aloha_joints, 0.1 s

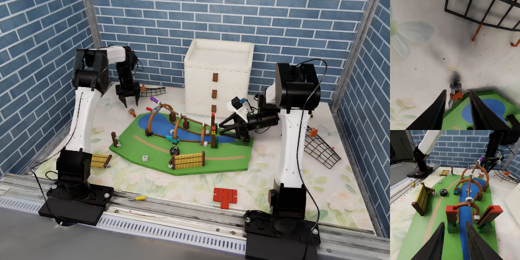R joints 8 119 72 -48 -72 -98, 322 -100 96, -15 94 -30, 99 17 3, 38. L joints 2 140 123 -70 1 -23, 484 328 50, 5 -1 -100, 44 -90 4, 42. Camera -467 -153 704, 77 15 -62, 20 -98 0
[0.041, 2.436, 2.141, -1.222, 0.018, -0.406, 0.46, 0.146, 2.083, 1.249, -0.834, -1.262, -1.713, 0.41]

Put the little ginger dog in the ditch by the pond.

[0.037, 2.419, 2.148, -1.256, -0.015, -0.427, 0.47, 0.150, 2.069, 1.241, -0.868, -1.298, -1.712, 0.41]
